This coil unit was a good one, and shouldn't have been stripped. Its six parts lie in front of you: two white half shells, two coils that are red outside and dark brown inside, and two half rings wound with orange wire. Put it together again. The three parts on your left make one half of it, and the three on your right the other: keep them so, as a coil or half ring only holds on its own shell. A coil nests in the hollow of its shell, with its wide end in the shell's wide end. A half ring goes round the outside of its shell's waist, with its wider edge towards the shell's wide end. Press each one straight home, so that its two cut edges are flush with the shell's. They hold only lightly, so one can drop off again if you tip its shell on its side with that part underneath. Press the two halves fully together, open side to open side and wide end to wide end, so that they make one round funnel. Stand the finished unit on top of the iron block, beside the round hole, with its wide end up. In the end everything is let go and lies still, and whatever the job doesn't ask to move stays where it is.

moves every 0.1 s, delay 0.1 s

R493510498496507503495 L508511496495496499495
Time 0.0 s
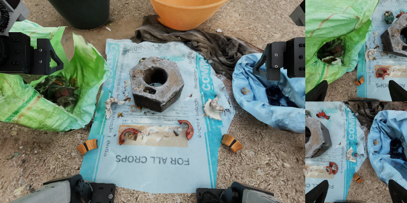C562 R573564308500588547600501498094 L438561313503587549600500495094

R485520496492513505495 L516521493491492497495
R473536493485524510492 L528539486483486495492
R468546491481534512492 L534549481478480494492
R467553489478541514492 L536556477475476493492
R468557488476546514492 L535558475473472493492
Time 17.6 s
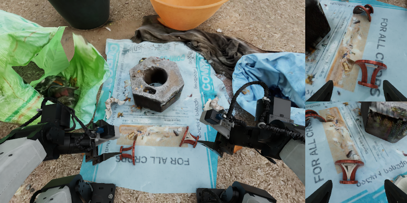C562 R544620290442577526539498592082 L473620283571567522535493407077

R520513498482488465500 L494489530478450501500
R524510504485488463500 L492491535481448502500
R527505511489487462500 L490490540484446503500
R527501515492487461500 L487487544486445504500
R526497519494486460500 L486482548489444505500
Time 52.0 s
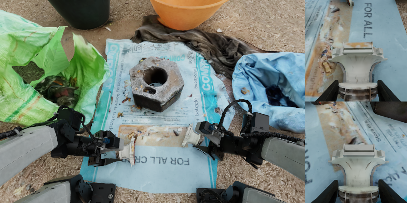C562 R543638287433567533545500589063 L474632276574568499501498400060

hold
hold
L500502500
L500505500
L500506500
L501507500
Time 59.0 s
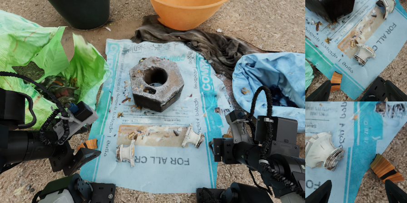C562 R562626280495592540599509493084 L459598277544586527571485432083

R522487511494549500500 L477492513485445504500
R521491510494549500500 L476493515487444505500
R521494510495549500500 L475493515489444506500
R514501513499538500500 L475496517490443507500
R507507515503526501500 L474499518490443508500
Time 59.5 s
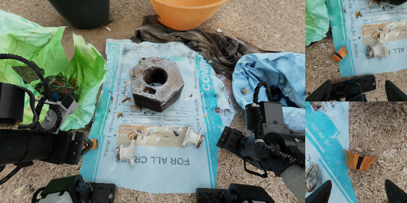C562 R572627277518597516579496438084 L449597277514596523599487493083

R501508517507515502500 L476512517490446508500
R497507519509508502500 L477523515492449508500
R495505518509504503500 L486536514498464505500
R494503518508501503500 L494548513502478502500
R493500519509500503500 L501552514506489499500
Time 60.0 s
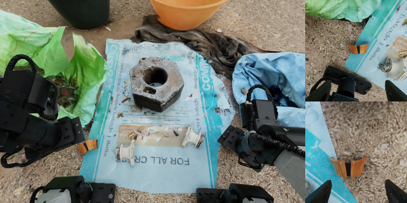C562 R574629277522597512569493428084 L441609277493600505589504545083

R493500518508499504500 L504551519509495498500
R492500517507499504500 L505542522511498498500
R492500517507499504500 L505534523512499498500
R492500517507499504500 L506523524512500498500
R492500517507499504500 L506517522511500497500
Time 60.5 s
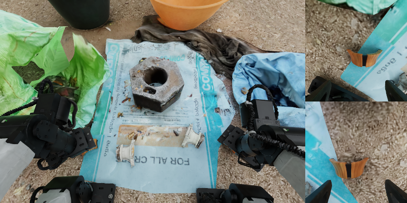C562 R574629277523597513569493428084 L440626277491599506587505550083

R492500517507498504500 L506510519509501497500
R492500517507498504500 L506507516508501497500
R493500515507499504500 L506505514506501497500
R493500514506499504500 L507505512505501497500
R492500513506498504500 L507505511505501497500
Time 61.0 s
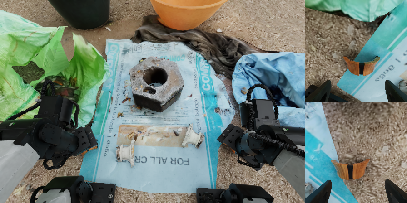C562 R574629278523596514569494428084 L440627279491599508587504550083

R492500513506498504500 L507504510505501497500
R492500513506498504500 L507504510505501497500
R492500513506499504500 L507504510505501497500
R492500513506499504500 L507504510505501497500
R492501512505498504500 L507504510505501497500
R493501512505498504500 L507504510505501497500
R493501512505498504500 L506503509504500497500
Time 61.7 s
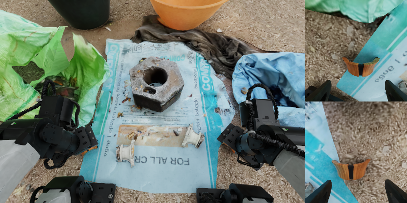C562 R574629278523596514569494428084 L440627279491599510587503550083

R493500512505498504500 L505502507504500497500
R493500512505498504500 L505501505503500497500
R493501512505498504500 L505501503502501497500
R493501512505498504500 L505500503501501497500
R493500512505498504500 L505500503501501497500
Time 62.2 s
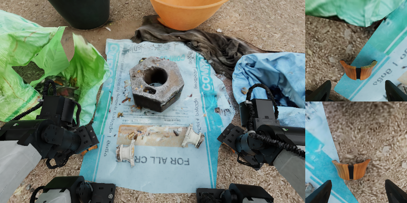C562 R574629278523596514569495428084 L440628281491599512587502550083

R493501512505498504500 L505500502501501497500
R493501512505498504500 L505500502501501497500
R493501512505498504500 L505500502
R493501512505498504500 L504500502
R493501512505498504500 L504500502
R493501510504498504500 L504500502
R493500507503498503500 L503500502
R495500504502499502500 L503500502
R496500502 L503500502
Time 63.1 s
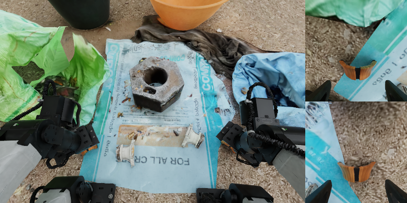C562 R573629281521596518570498428084 L441628281491599512587501550083

R497500502 L503500502
R497500502 L503500502
R497500502 L503500502
R497500502 L502500501
R497500501
R497500501
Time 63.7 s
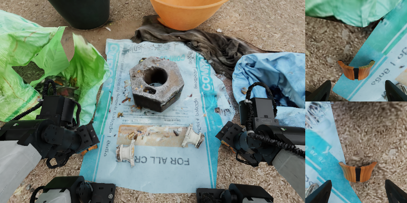C562 R572629281521596518570499428084 L441628281493599513587500550083

R498500501
R498500501
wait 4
R499511500 L500508498
R500520499 L500515497501500501500
R501524499 L500518495
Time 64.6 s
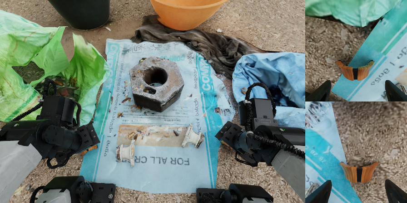C562 R572634279520597517570498429084 L441631280493599511587500549083

R502518502 L499513498
R502510507504500499500 L499510502503499501500
R502506508504500499500 L499510504503499501500
R502505506 L500510503
R502505504 L500509503
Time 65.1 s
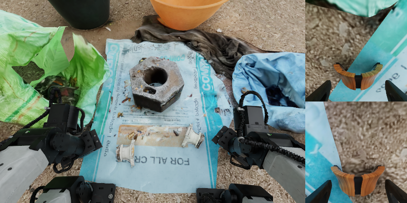C562 R572638280519596519570500429084 L441636279493599512587500549083

R502504503 L500508503
R502502502 L499509502
R502501502 L499509501
R502500501 L499508501
R502500500 L499505501
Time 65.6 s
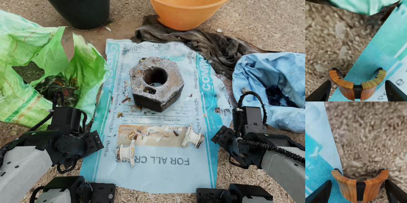C562 R572639281520596520570500429084 L442639279493599513587500549083

R502500499 L499502502
R502500500
R502500500
R502500500
R502500500
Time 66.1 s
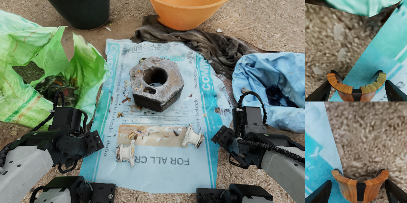C562 R572639281520596520570500429084 L442639280493599514587499549083

R502500499
R502500499
hold
hold
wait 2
R501499500500500500495 L499500499500500501495
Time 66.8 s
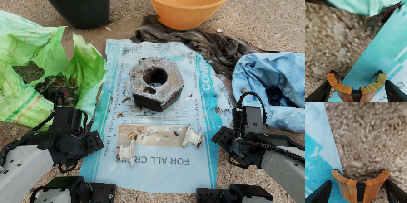C562 R572640281520596520570500429083 L442639280493599514587499550083

R501499500500500499495 L499500499500500501495
R501499500500500499492 L499500499500500500492
R501499500500500500492 L499500500500500500492
R502499500500500500492 L499500500500500500492
R501499500500500499492 L499500500500500500492
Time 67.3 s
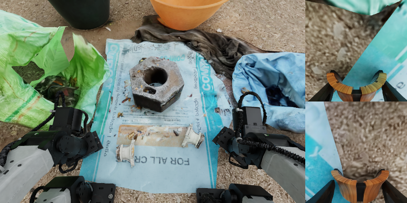C562 R572640281520596520570500429071 L442639280493599513587499550071

R501499500500500499492 L499500500500500500492
R501499500500500500492 L499500500500500500492
R501500500500500500492 L500500500500500500492
R500500500500500500492 L501500500500500500495
R500499500500500500495 L500500500500500500495
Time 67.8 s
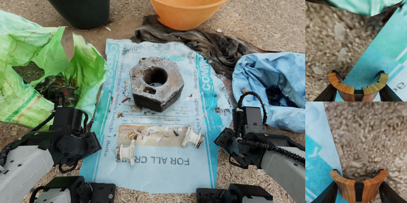C562 R572640281520596519570500428063 L441639280493599513587500550064

R500499500500500500495 L500500500500500500506
R500487501500495500506 L500487500500506500500
R500475501500490500500 L500475500500512500500
R494464503500475500500 L507463500500528500500
R489456507501462500500 L515455501501543499500
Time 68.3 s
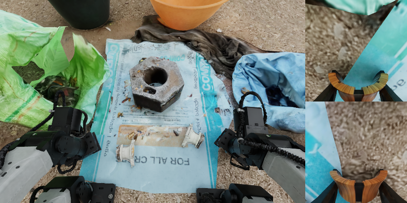C562 R572636280518596520575499434063 L441636280493599515591501542064

R481463509501452500500 L524464498499553499500
R475473506499447500500 L530475492497559499500
R471483504498444500500 L534485489496561499500
R469485507499442500500 L535486491497561499500
R466484511501441501500 L535485495499561498500
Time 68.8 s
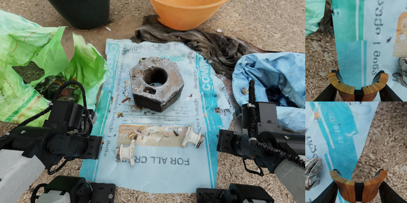C562 R565629281505597524599498486063 L450629279501599514597502476064

R466483513503441502500 L536484497500561497500
R465484513503441502500 L536485497500561497500
R465485512503441503500 L536485497499561497500
R462484512502440504500 L538485496499561496500
R461483511502440505500 L539484495499561495500
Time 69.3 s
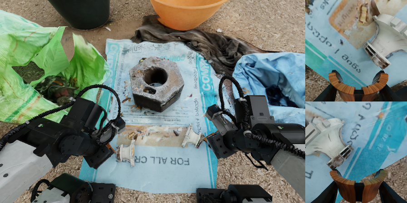C562 R555628283488597519585500553063 L462627278509599507554501416064

R462483510503447506500 L537484495499554494500
R465483508503454507500 L534485495499546493500
R472486505502469507500 L526488496499531494500
R477489504501480506500 L522491496499520494500
R486494503502490504500 L513494499500510496500
